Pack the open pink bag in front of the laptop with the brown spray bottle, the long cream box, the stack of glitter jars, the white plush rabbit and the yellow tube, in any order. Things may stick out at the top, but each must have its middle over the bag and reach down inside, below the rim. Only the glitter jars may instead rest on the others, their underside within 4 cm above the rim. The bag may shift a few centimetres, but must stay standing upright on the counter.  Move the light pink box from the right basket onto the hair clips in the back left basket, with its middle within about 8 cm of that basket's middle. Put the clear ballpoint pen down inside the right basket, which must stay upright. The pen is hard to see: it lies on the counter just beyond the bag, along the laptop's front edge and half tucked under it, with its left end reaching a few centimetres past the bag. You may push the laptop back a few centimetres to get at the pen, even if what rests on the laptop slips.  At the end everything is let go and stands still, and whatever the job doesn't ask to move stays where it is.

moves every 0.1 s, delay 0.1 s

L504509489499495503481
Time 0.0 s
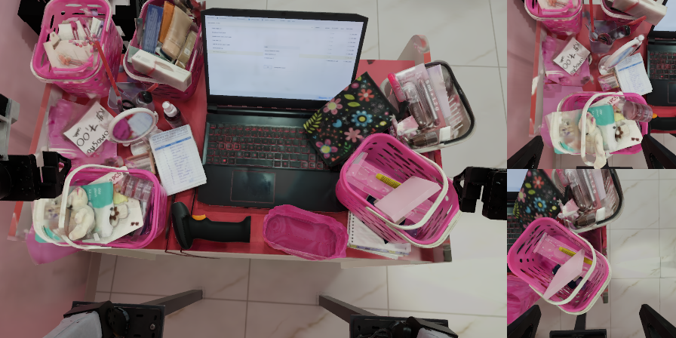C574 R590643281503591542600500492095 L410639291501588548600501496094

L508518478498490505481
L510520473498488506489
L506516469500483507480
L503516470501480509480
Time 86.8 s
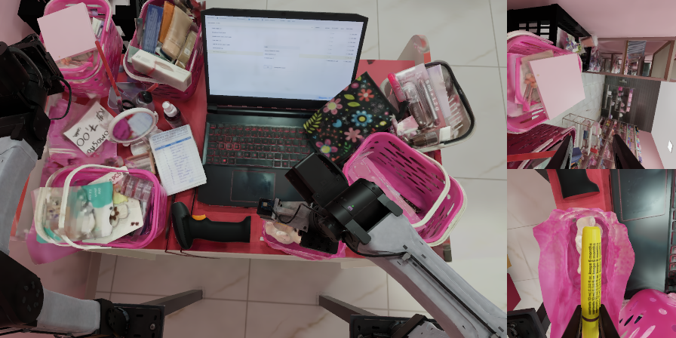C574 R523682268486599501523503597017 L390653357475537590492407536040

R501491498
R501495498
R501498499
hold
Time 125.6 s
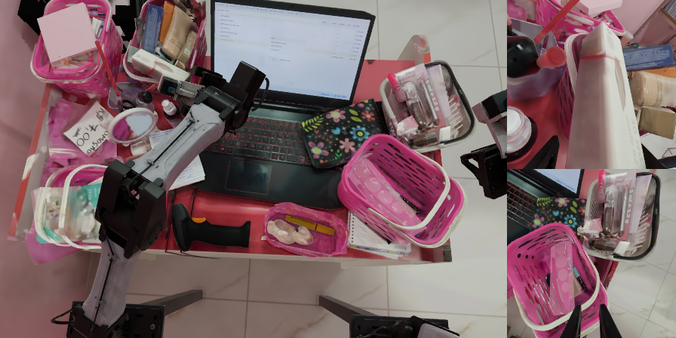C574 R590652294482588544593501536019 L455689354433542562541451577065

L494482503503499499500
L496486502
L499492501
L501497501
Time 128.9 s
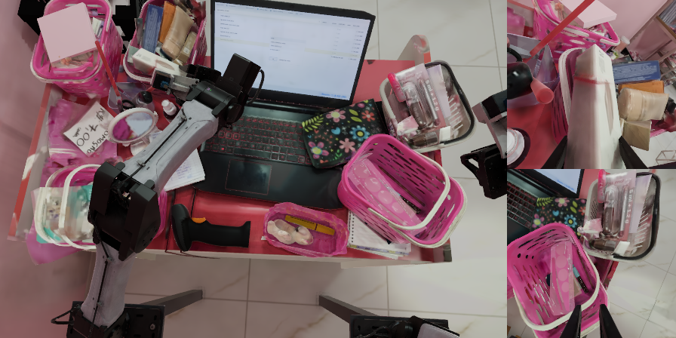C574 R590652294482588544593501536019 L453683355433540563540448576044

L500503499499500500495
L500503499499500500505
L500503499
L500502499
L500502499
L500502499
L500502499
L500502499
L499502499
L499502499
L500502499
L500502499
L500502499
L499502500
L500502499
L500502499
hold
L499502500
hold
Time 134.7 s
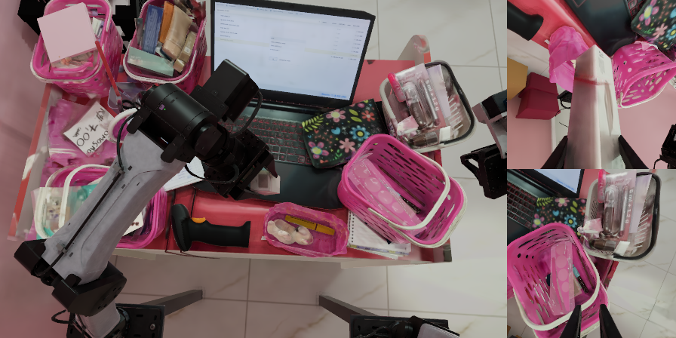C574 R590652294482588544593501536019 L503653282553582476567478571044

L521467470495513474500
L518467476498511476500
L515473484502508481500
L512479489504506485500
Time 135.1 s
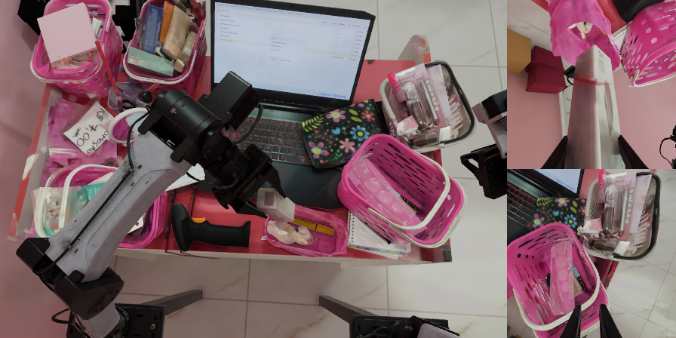C574 R590652294482588544593501536019 L506652273559569459570481569044

L510483494505505488500
L509484497507504489500
L509485498507503490500
L508488498506503492500
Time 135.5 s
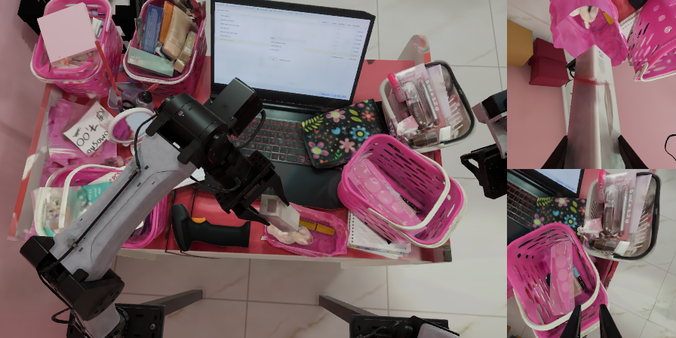C574 R590652294482588544593501536019 L507654271559566454572482567044

L508489499506502492500
L509490500506502492500
L508490501505502492500
L509487502507502491500
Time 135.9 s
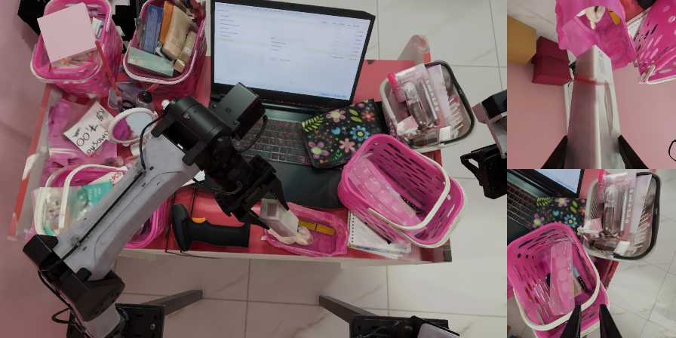C574 R590652294482588544593501536019 L507655269558566452573485567044

L509486503507502491500
L509486503507502491500
L509486503507501491500
L509486504507501491500
L508486503507501492500
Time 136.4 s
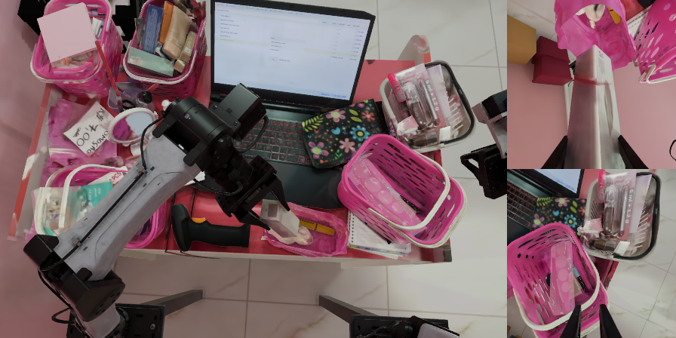C574 R590652294482588544593501536019 L508655269559565452573484566044

L505487502505501493500
L502488501504501495500
L500489501504500496500
L500491500503500497500
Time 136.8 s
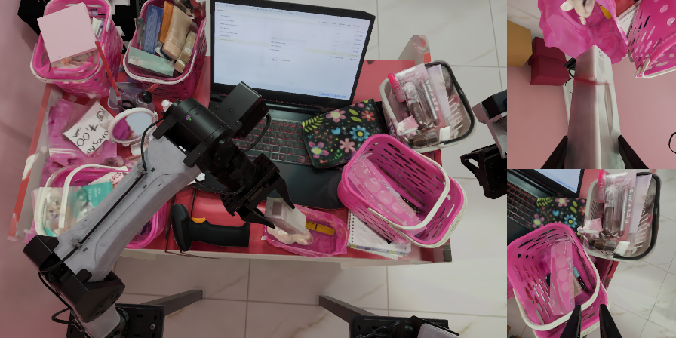C574 R590652294482588544593501536019 L509654270561564453573479565044

L499494500
L499498501
L500502501
L500503501
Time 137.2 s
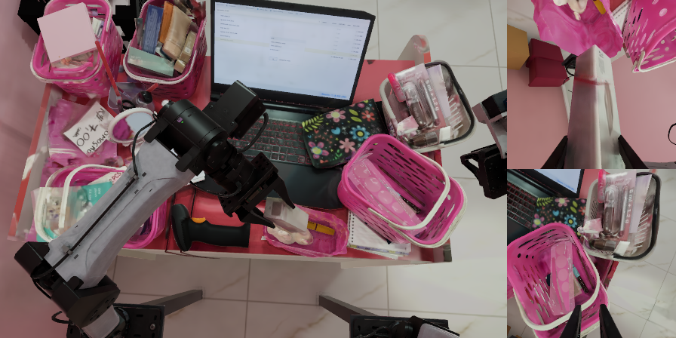C574 R590652294482588544593501536019 L509651269563563455572474564044

L500503501
L500503502
L500503501
L500503501
L500503500
L500503500
L500503500
L500503501
L500503501
L500503500
L500503500
L501509501498499504500
L501515502496499506500
L502522502496498508500
L501526503496498508500
L500529501497498507500
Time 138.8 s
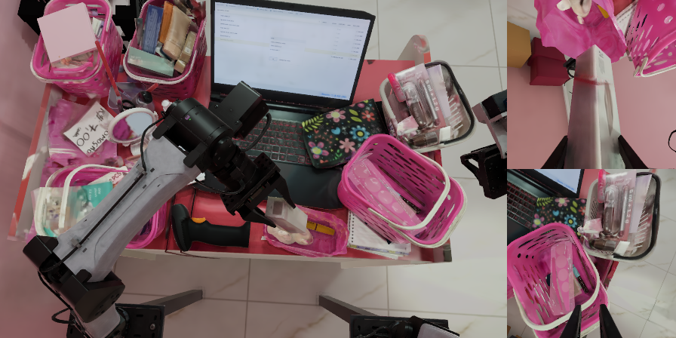C574 R590652294482588544593501536019 L510655270561564453573478565044

L500531500498498505500
L500531501499498504500
L501520502501499502500
L502513503503499501500
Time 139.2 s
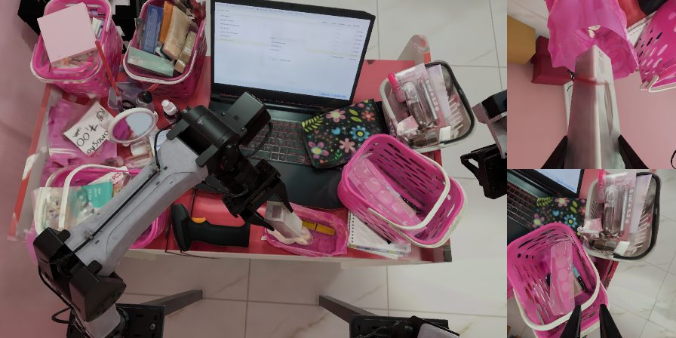C574 R590652294482588544593501536019 L509663270558564451573485567044

L501510502503499501500
L500513500
L499512499
L499511500
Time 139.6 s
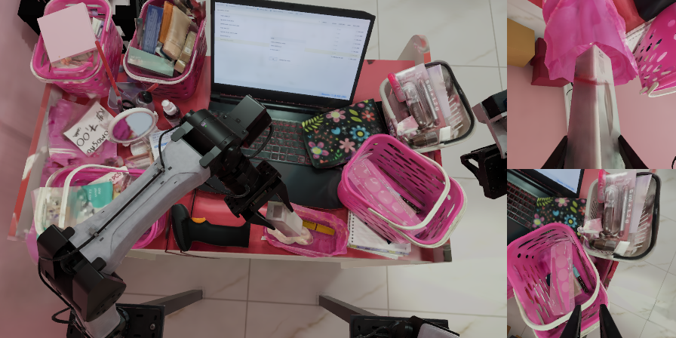C574 R590652294482588544593501536019 L510666270559565451573484567044

L499510500
L499509499
L499506499
L498503499
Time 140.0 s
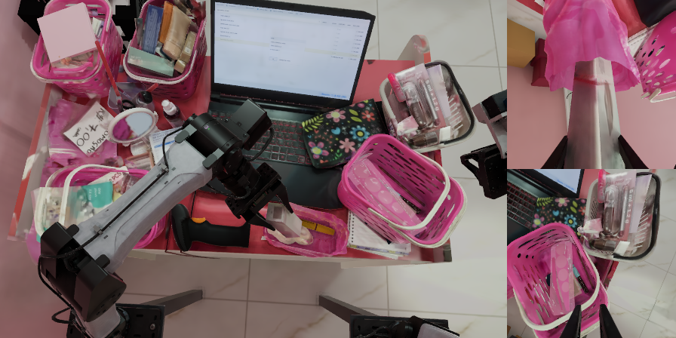C574 R590652294482588544593501536019 L510670270559565451573484567044

hold
L498500499
L498500498
L498499498
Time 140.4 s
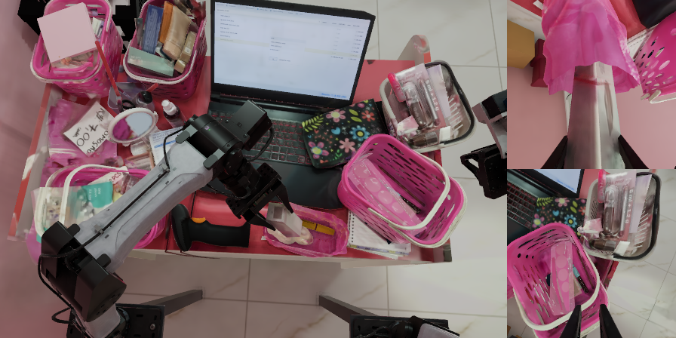C574 R590652294482588544593501536019 L510671271559565451573484567044

L498499498
L498496499
L499495499
L499495500
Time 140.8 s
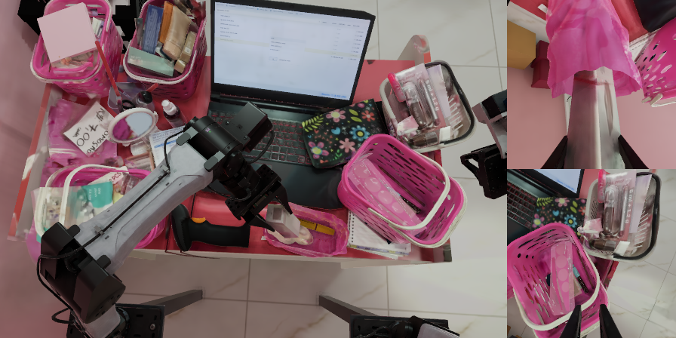C574 R590652294482588544593501536019 L510671270558566452573485567044

L500498500
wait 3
L500504500
L500507500
L500510500
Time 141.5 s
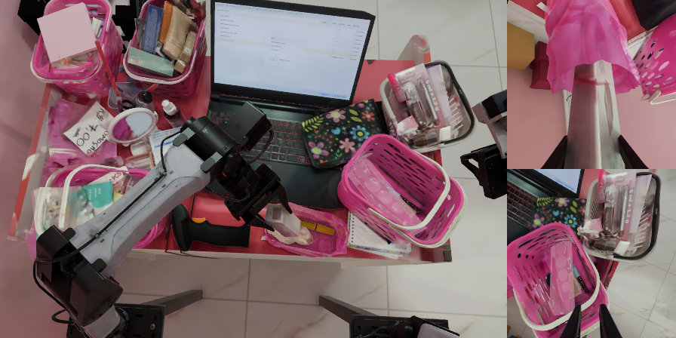C574 R590652294482588544593501536019 L509671270558566453572484567044

L500510500
L501506501
L501506501
L501507501
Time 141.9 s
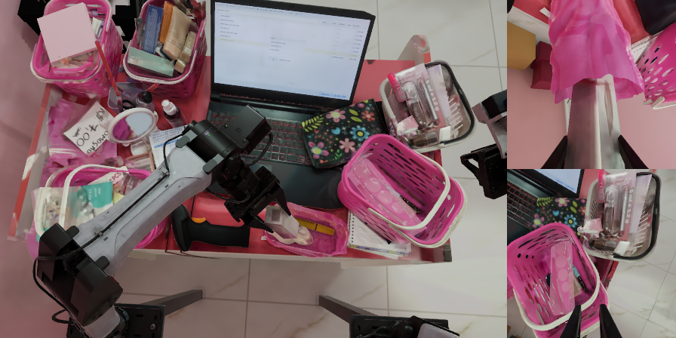C574 R590652294481588544593501536019 L509673270558566453573485567044

L501509501
L501509501
L501509501
L501511501
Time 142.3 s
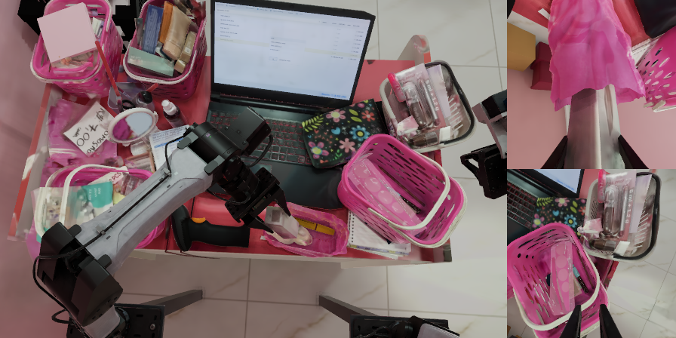C574 R590652294481588544593501536019 L509676270558566453573484567044

L501512501
L500513502
L500512502
L500511503
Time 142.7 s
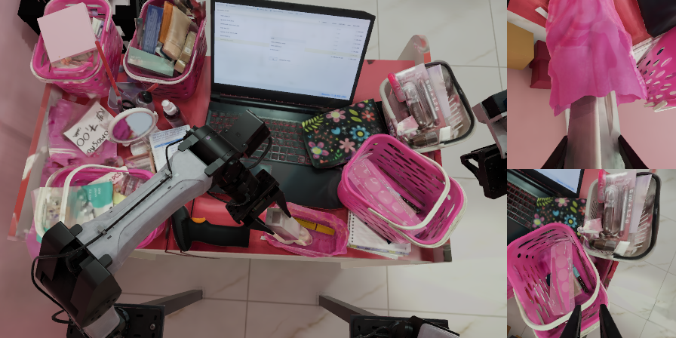C574 R590652294481588544593501536019 L510677269559565452572483567044

L499511503
L499511503
L499511503
L499511503
L498510503
L499509503
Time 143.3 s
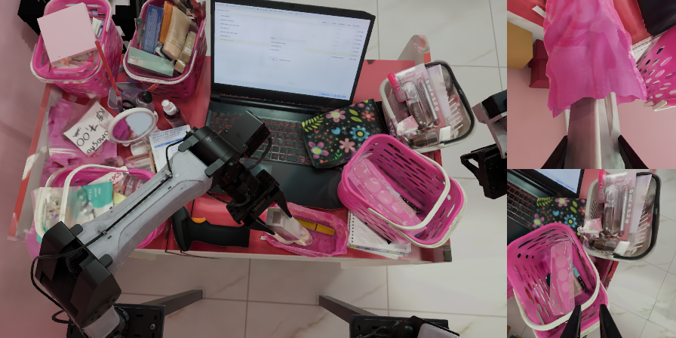C574 R590652294481588544593501536019 L510677269560564452572483567044

L500500500500500500500
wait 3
L500499500500500500514
L500499500500500500507
L500498499
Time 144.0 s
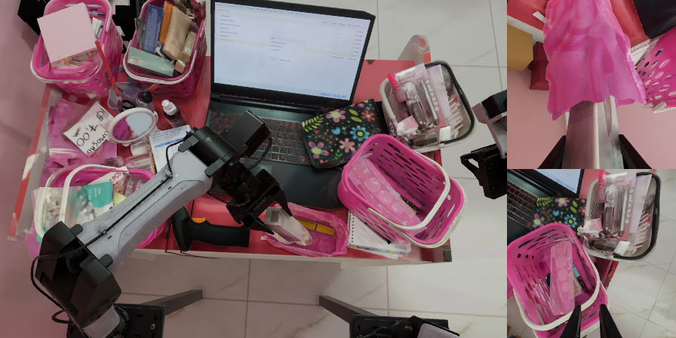C574 R590652294482588544593501536019 L510678270559566453572482567051

L501496498
L501495497
L501495497
L501495497
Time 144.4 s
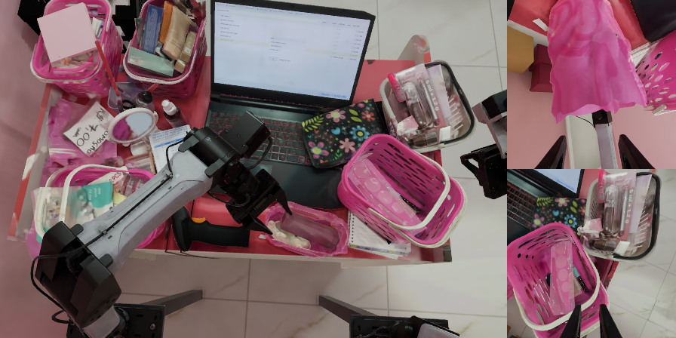C574 R590652294482588544593501536019 L509678270559566454572482567051

L501495497
L501496498
L500497498
L500498499
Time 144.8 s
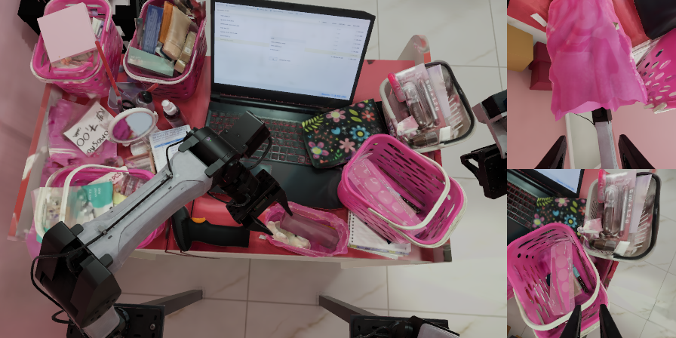C574 R590652294481588544593501536019 L510678270559565453572483567051

hold
hold
hold
L500486501
L500473501
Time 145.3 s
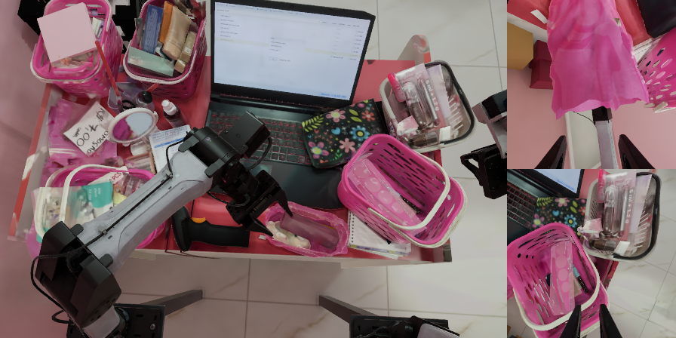C574 R590652294481588544593501536019 L510677269560565452572483567051

L500454502
L498444503502500501500
L487459511506497508500
L475481520509495515500
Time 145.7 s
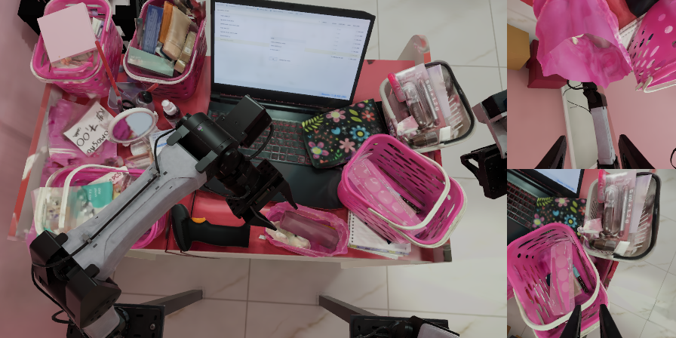C574 R590652294481588544593501536019 L511662271562564455571477566051

L466507528513493521495
L462516536516491523495
L462518541519490523491
L463515543522491522494
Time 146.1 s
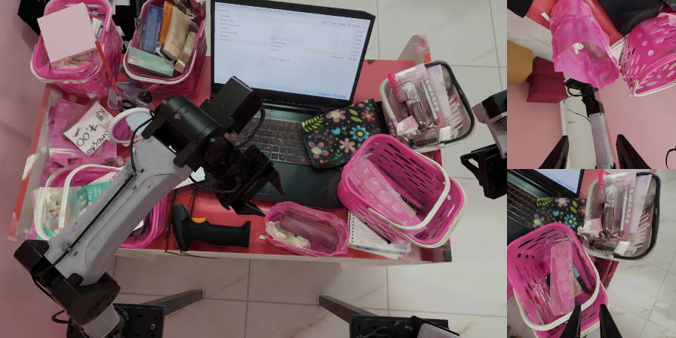C574 R590652294481588544593501536019 L504657277555577467571479568045

L464512544523490521494
L463509545523490521500
L463506546523489522495
L463502548524489522500
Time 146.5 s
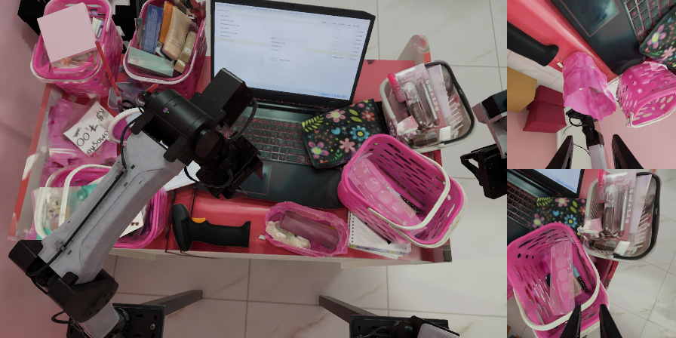C574 R590652294481588544593501536019 L496661285542589483570480568038

L462503547523489523500
L461506547522489524500
L460510548520488526500
L460511549520488527500
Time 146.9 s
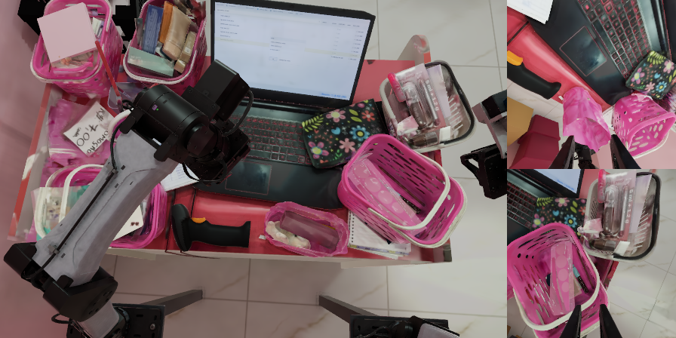C574 R590652294481588544593501536019 L489661295527596504569478569035

L460513550519488528500
L459512549518488528500
L458510550518488528495
L457508549518488529495
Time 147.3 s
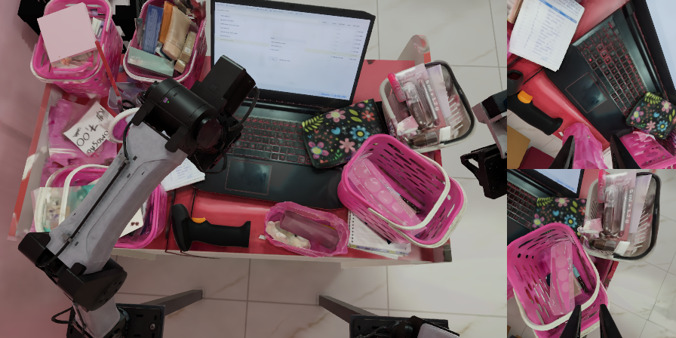C574 R590652294481588544593501536019 L479664307502598522568483571034

L456507548518489530500
L456505547518489530500
L455505547517489530500
L455504548517489531500
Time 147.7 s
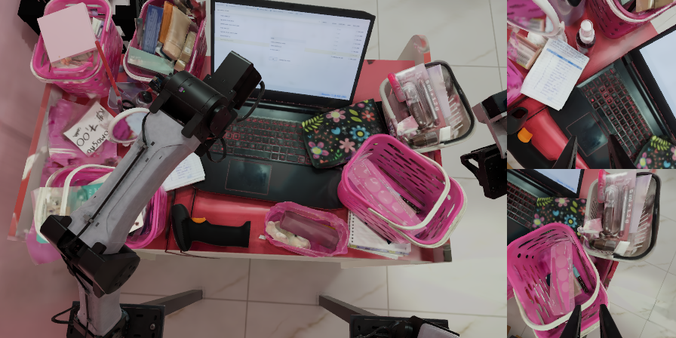C574 R590652294481588544593501536019 L470668318477591534566489575031

L458510543512492527500
L462515535506494522500
L467516527502496517500
L474511523502498513500
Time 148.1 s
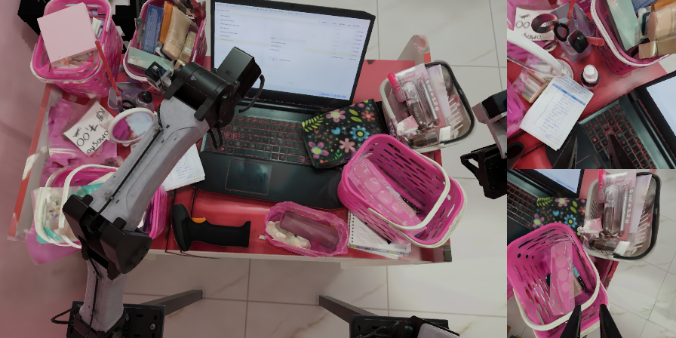C574 R590652294481588544593501536019 L461673328458583537562497579031

L479509519503499511500
L483508517504500509500
L484510516504500508500
L484511514503500507500
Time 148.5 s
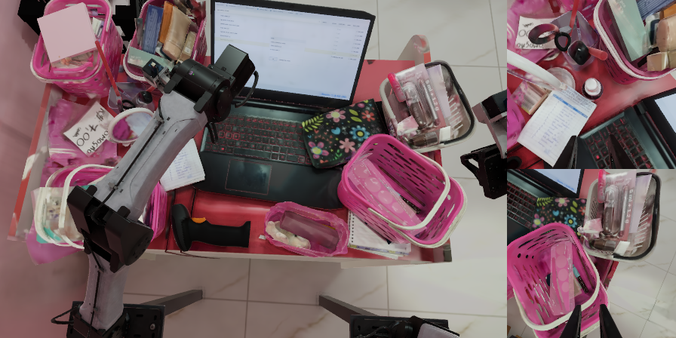C574 R590652294481588544593501536019 L458677331453581536561501579031

L484507515504499506500
L485503514505499506500
L485502513505500506500
L485503512505500506500
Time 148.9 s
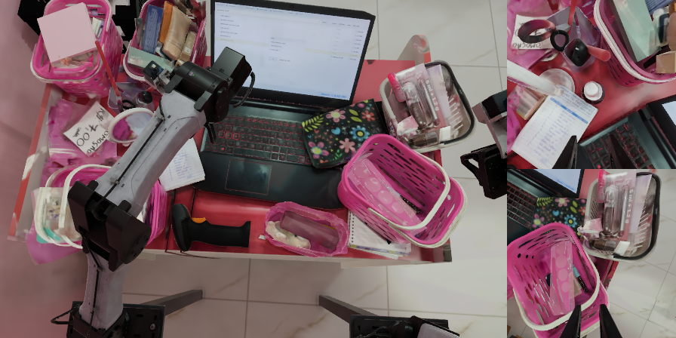C574 R590652294481588544593501536019 L456681332453581535561502579031

L486499511505500506500
L487492512506499505500
L488488511506499505500
L488488510506499505500
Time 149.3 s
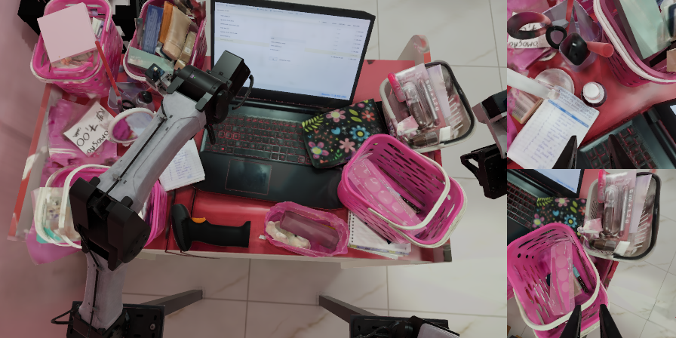C574 R590652294481588544593501536019 L455684333452581534562503579031

L489488509506499505500
L489488509506499505500
L489489508505499504500
L492491506504500503500
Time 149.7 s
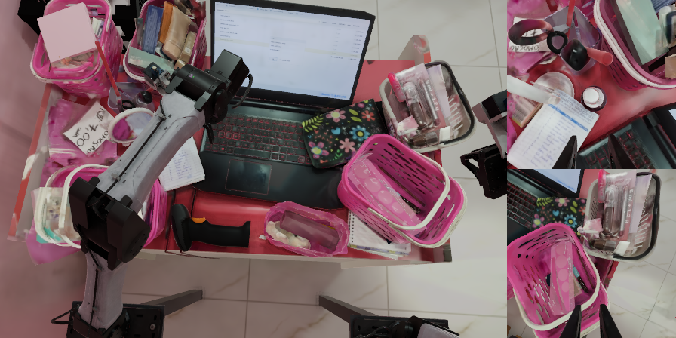C574 R590652294481588544593501536019 L454683334451579535561503579031

L496492504503500502500
L499494501
L501495500
L502496499
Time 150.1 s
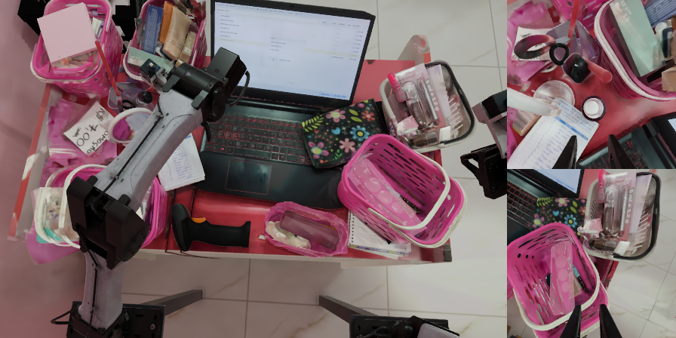C574 R590652294481588544593501536019 L452682335448577537561503579031

L502498499
L502499499
L502500499
L502501499
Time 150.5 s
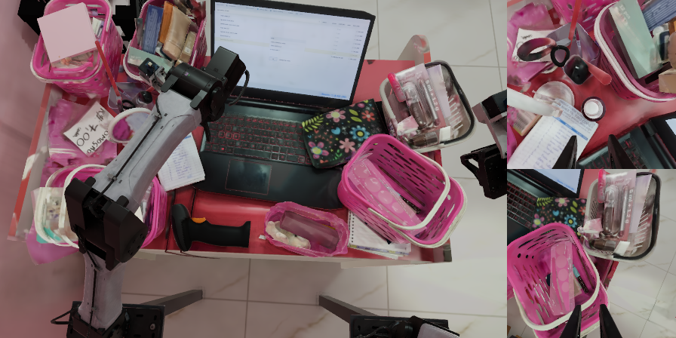C574 R590652294481588544593501536019 L452681335448577538561502579031

L502501499
hold
L497505502
L493510505
L491514507
L487517507
L489514506
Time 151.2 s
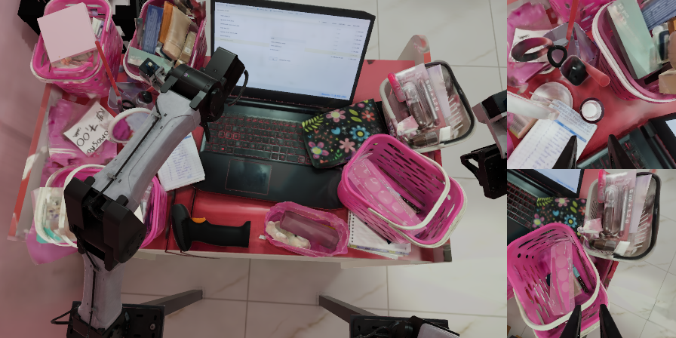C574 R590652294481588544593501536019 L451683336449577539561501579031

L490512506
L492510506
L492512505
L493511504
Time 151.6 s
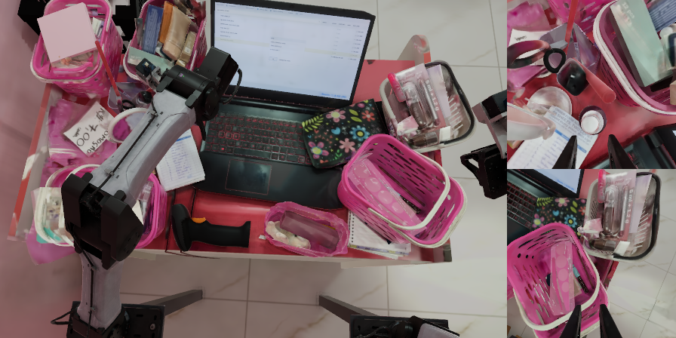C574 R590652294481588544593501536019 L449685338448576539561501579031

L493510504
L493510504
L492512503
L491514503
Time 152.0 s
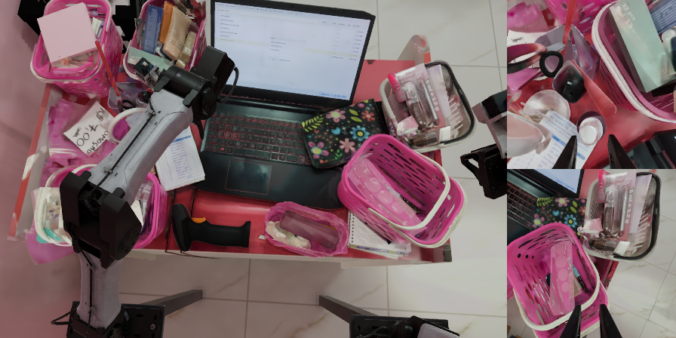C574 R590652294481588544593501536019 L448687340449576539561501579031

L493511502
L495509501
L497508500
L497508499
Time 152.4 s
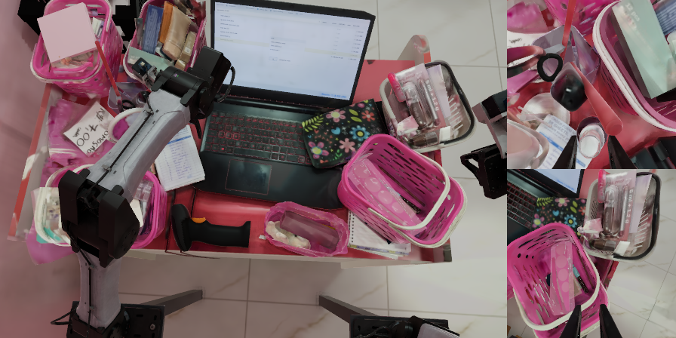C574 R590652294481588544593501536019 L446688341448576539561501579031

L497507499
L497507499
L498506499
L499504499
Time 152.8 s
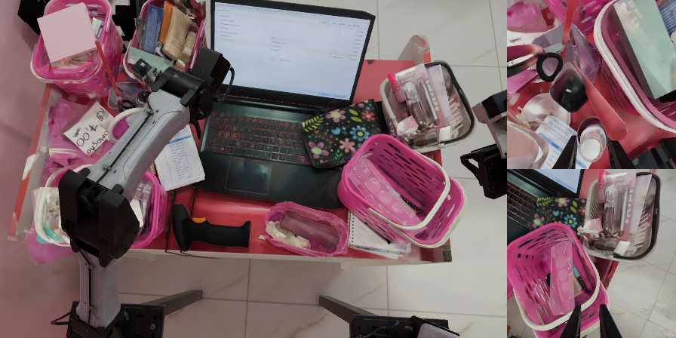C574 R590652294481588544593501536019 L446689340448576539561501579031

L500503499
L500502499
hold
hold
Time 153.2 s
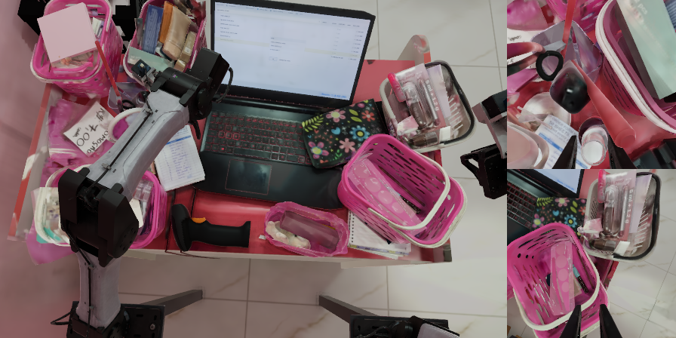C574 R590652294481588544593501536019 L445690340449577538561502579031

hold
L500500500500500500494
L500500500500500500494
L500500500500500500488
L500500500500500500488
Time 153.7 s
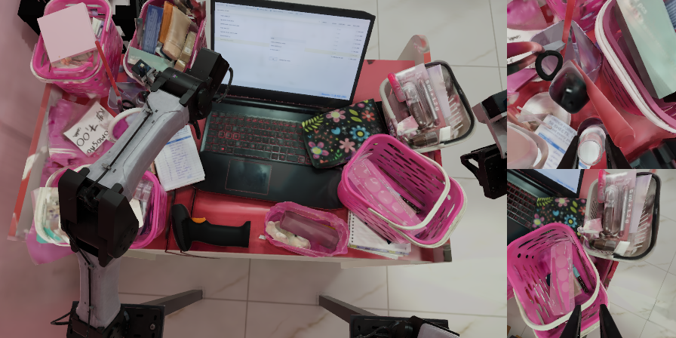C574 R590652294481588544593501536019 L446690340449577538561502579025

L500500500500500500488
L500500500500500500494
L500500500500500500494
L500500500500500500494
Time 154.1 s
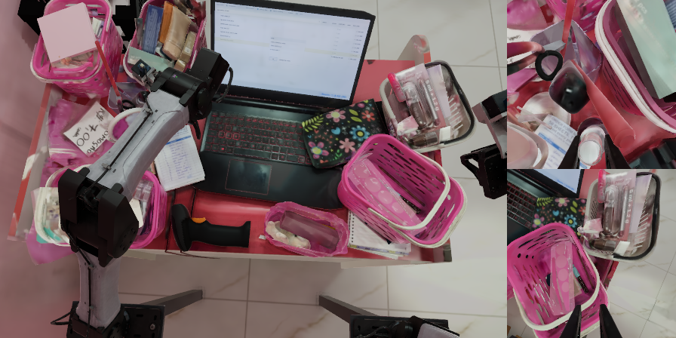C574 R590652294481588544593501536019 L445690340449577538561502579024

L500500500500500500504
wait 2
L506499503
L512497506
L517496509
L521500511
L521509508498499503500
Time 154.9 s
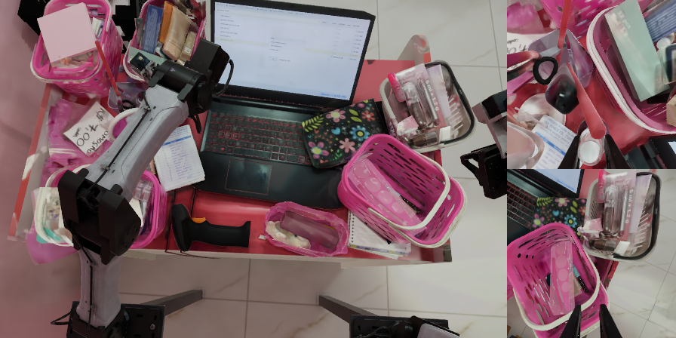C574 R590652294481588544593501536019 L447685343451577540561498579024

L523513504496500503500
L522504502498500503500
L520493501500499502500
L515477499505499501500
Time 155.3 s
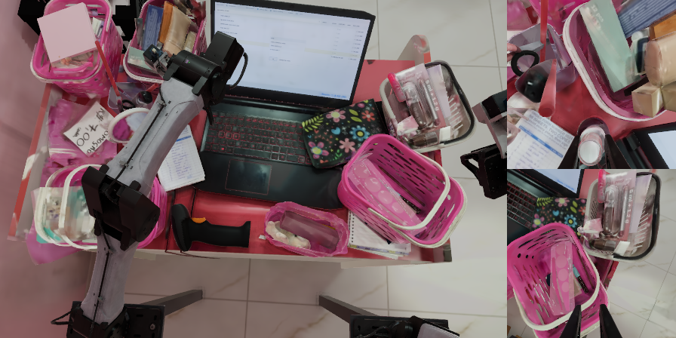C574 R590652294481588544593501536019 L454684347452577541562497579024

L511468495508499500500
L511466485505503502500
L515455482505508502500
L520451478502514502500
